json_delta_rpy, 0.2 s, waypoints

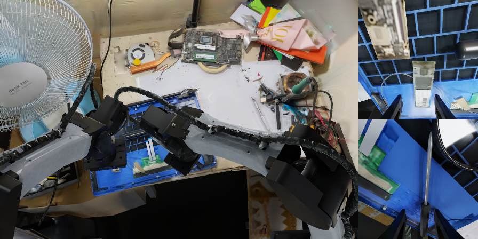R 229 -13 15, 3 -6 -100, 80 -60 6, 39. L 227 185 8, -1 -2 -100, 8 -100 2, 45. Camera 29 17 810, 36 -1 -93, -4 -100 0

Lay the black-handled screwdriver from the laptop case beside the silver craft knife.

{"right": {"position": {"x": 4.0, "y": -0.2, "z": -8.0}, "rotation": {"roll": 0.7, "pitch": -0.5, "yaw": -0.1}, "grip": 0.00}, "left": {"position": {"x": 7.8, "y": -6.3, "z": -12.0}, "rotation": {"roll": -0.9, "pitch": -2.0, "yaw": -0.7}, "grip": 0.12}}
